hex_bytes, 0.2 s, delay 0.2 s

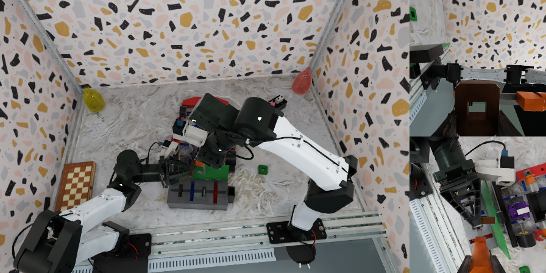R -19 593 317, -43 89 15, 33 0 94, 19. L -57 698 319, 100 1 4, 1 -100 4, 36. Camera 910, -1 84 54, 100 2 0

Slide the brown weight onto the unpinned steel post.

804802809800800800F0D8047FF7FC800800800BB0
